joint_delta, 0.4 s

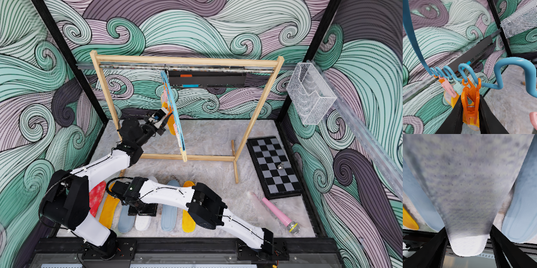R joints 73 142 127 -69 -2 73, 136 183 44, 0 11 -99, 1 -99 -11, 63. L joints -19 94 62 37 16 31, 464 84 332, 81 -59 8, -46 -71 -52, 23. Camera -129 -61 880, 65 0 -76, 0 -100 0

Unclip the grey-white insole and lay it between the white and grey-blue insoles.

R499543525475489500497 L500500500500500500499
